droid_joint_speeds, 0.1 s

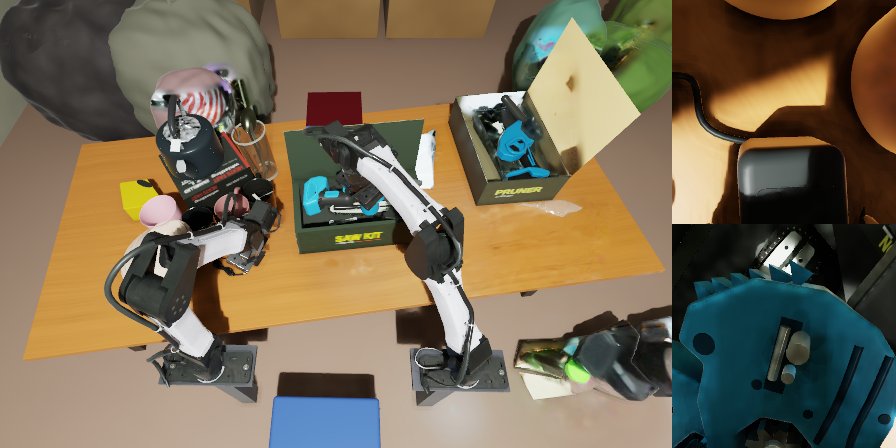R joints 37 130 137 -91 16 82, 388 -63 177, 25 -14 -96, -71 -70 -8, 66. L joints -22 94 48 -33 -24 -86, 299 255 20, 31 31 -90, 89 -42 16, 60. Camera -190 -26 978, 52 3 -85, 2 -100 -2

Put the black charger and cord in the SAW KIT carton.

[0.00, -0.05, -0.34, 0.22, 0.00, 0.03, 0.73, -0.01, 0.00, 0.02, -0.04, 0.01, -0.03, 0.35]
